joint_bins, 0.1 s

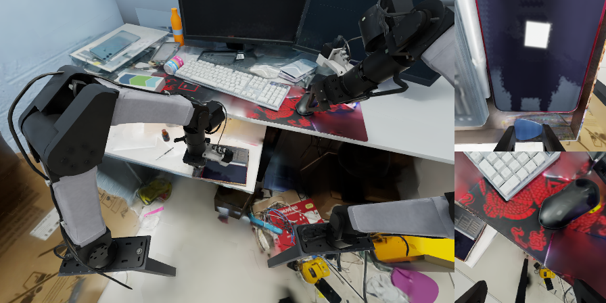R joints 1 74 83 -73 -6 -13, 286 -280 262, 42 14 -90, 28 -96 -1, 86. L joints -43 114 76 -52 -1 60, 263 72 26, 1 2 -100, -97 24 -1, 27. Camera -89 14 578, 59 -7 -81, -7 -100 3

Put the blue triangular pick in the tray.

128 128 128 128 128 128 241 128 129 127 130 128 128 0
